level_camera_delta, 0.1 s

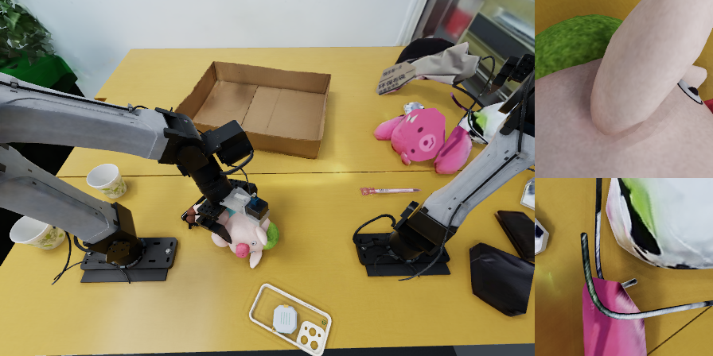R 585 343 496, 22 89 39, 80 7 -60, 90. L -60 497 242, 38 88 -29, -57 -3 -82, 85. Camera 551, 0 80 60, 100 0 0

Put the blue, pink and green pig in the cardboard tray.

R500500500500500500499 L500478504502500501475
